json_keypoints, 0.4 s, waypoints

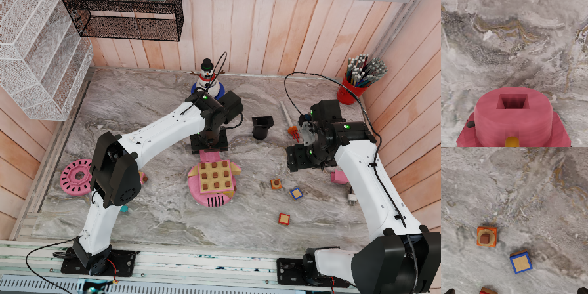R 275 -266 161, 25 6 -97, 19 -98 -1, 81. L 330 10 110, 14 2 -99, 17 -98 0, 60. Camera -91 -30 853, 50 1 -86, 4 -100 2
{"right": {"points": [244.9, -273.0, 277.0, 265.0, -216.0, 161.6, 284.7, -315.3, 160.4]}, "left": {"points": [313.7, 6.8, 228.9, 337.2, -29.5, 110.1, 323.3, 49.1, 110.1]}}

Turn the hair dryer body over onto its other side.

{"right": {"points": [241.6, -272.7, 272.2, 256.0, -217.5, 155.1, 276.2, -316.7, 154.6]}, "left": {"points": [313.7, 6.8, 228.9, 336.0, -23.0, 110.1, 324.5, 42.5, 110.1]}}
